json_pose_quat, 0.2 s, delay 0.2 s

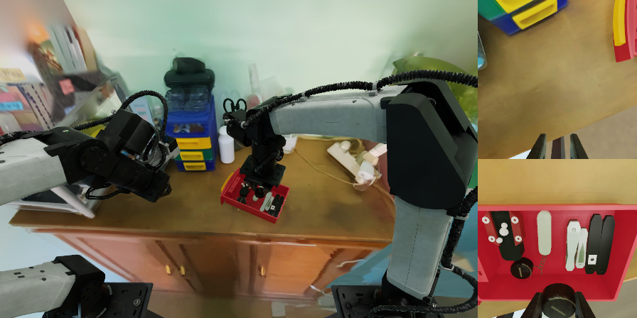R 259 -53 78, -1 -1 -100, -43 -90 1, 28. L 226 198 125, 37 -19 -91, -46 -89 0, 21. Camera -79 -4 555, 69 2 -72, 1 -100 -1
{"right": {"position": [0.259, -0.053, 0.078], "rotation": [0.004, 0.975, -0.220, -0.004], "gripper": 0.028}, "left": {"position": [0.226, 0.198, 0.125], "rotation": [0.049, 0.950, -0.231, 0.206], "gripper": 0.021}}

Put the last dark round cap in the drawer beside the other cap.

{"right": {"position": [0.256, -0.047, 0.071], "rotation": [0.005, 0.975, -0.221, -0.007], "gripper": 0.023}}
